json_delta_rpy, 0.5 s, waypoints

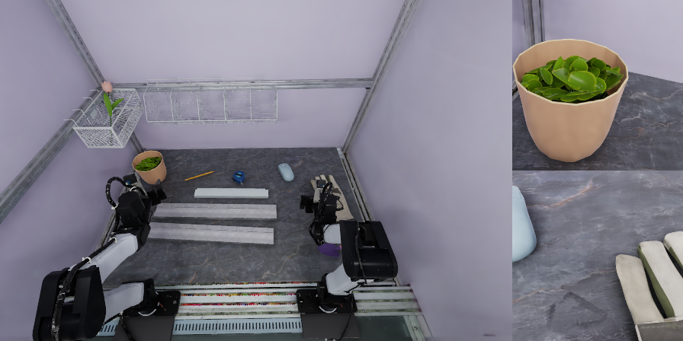R 389 -318 84, 91 -3 -41, -3 -100 1, 93. L 373 359 190, 95 24 -22, 27 -96 9, 93. Camera -123 -58 877, 63 -1 -77, -1 -100 0

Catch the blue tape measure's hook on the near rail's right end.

{"right": {"position": {"x": 10.3, "y": 46.3, "z": 9.4}, "grip": 0.85}, "left": {"position": {"x": -7.3, "y": -17.7, "z": -2.3}, "rotation": {"roll": 0.6, "pitch": 0.2, "yaw": -8.8}, "grip": 0.55}}
